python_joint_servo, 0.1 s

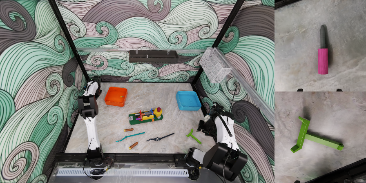R joints -29 69 55 -77 0 0, 152 -390 125, 0 0 -100, -49 -87 0, 50. L joints 10 139 122 -65 -20 -61, 489 443 55, 9 35 -93, 95 -31 -3, 38. Camera -135 54 887, 65 0 -76, 1 -100 1
right.servo_j([-0.500, 1.201, 0.959, -1.337, 0.006, 0.004])
right.gripper.move(0.050)
left.servo_j([0.178, 2.424, 2.131, -1.134, -0.344, -1.056])
left.gripper.move(0.038)

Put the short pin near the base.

left.servo_j([0.196, 2.435, 2.069, -1.027, -0.344, -1.021])
